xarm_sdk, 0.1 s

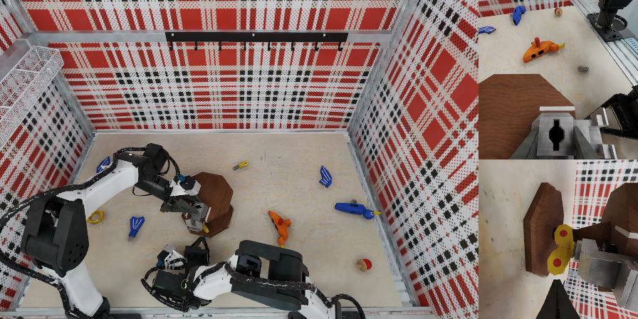R 229 47 55, 95 -7 -30, 29 -3 96, 0. L 291 58 154, -20 -81 -55, -97 24 0, 30. Camera -124 -61 876, 64 -1 -77, -1 -100 1
right.set_servo_cartesian([229.0, 46.6, 55.0, 107.2, -0.3, 86.0])
right.set_gripper_position(0)
left.set_servo_cartesian([290.9, 58.0, 154.2, 179.7, -56.9, -103.7])
left.set_gripper_position(279)

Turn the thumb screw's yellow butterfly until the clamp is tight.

right.set_servo_cartesian([229.1, 47.0, 54.7, 107.4, -0.4, 86.0])
left.set_servo_cartesian([291.2, 58.1, 154.0, 179.7, -56.9, -103.7])
left.set_gripper_position(453)
